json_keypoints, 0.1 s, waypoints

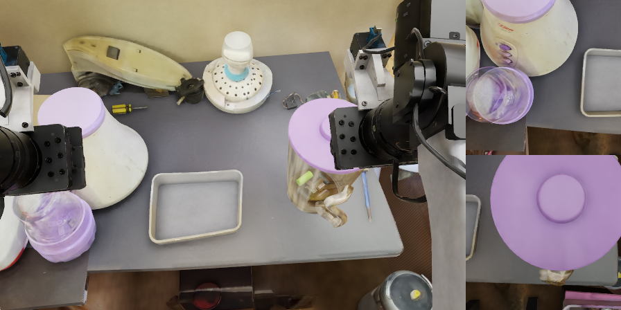R 263 -195 291, 44 -3 -90, -4 -100 1, 49. L 278 183 304, 49 0 -87, -1 -100 -1, 70. Camera 6 4 701, 54 -8 -84, -14 -99 1
{"right": {"points": [209.9, -191.7, 399.2, 264.1, -160.1, 291.1, 261.0, -229.3, 291.6]}, "left": {"points": [218.7, 182.8, 408.9, 276.9, 137.7, 303.9, 278.1, 228.0, 304.6]}}

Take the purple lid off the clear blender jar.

{"right": {"points": [199.6, -207.9, 387.5, 268.1, -190.1, 285.8, 256.1, -251.1, 286.0]}, "left": {"points": [223.4, 158.7, 404.4, 276.4, 101.0, 303.1, 293.1, 189.0, 301.3]}}
